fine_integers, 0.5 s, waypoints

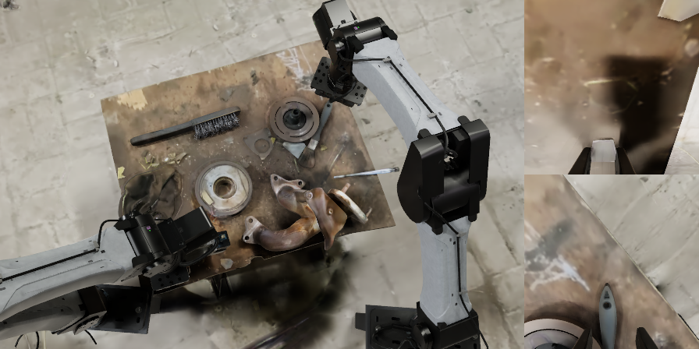R 457 -128 61, 17 -5 -98, -32 -95 -1, 33. L 94 173 13, 0 2 -100, -93 -36 0, 20. Camera 30 5 844, 29 1 -96, 7 -100 1
45709,-12794,6090,30675,-5028,2691,3342,9398,17287,1316,-25812,17688,178,1975

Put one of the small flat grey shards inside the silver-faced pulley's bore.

45509,-12809,5890,30565,-5082,2402,3337,14681,13669,8316,-26001,17617,120,900
